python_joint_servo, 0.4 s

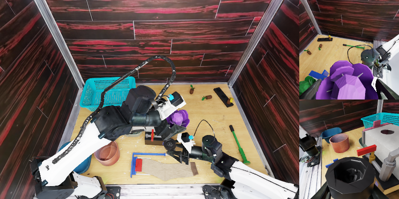R joints 41 50 16 19 -31 2, 166 -42 167, 27 93 -24, 93 -32 -18, 49. L joints -56 79 100 -49 16 9, 179 -44 406, 25 -86 -45, -96 -27 -2, 86. Camera -117 52 882, 63 0 -78, -1 -100 -1
right.servo_j([0.715, 0.881, 0.272, 0.333, -0.539, 0.043])
right.gripper.move(0.049)
left.servo_j([-0.979, 1.385, 1.752, -0.849, 0.279, 0.162])
left.gripper.move(0.086)

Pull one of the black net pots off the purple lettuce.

right.servo_j([0.715, 0.896, 0.246, 0.261, -0.554, 0.051])
right.gripper.move(0.008)
left.servo_j([-0.976, 1.375, 1.756, -0.816, 0.282, 0.161])
left.gripper.move(0.045)
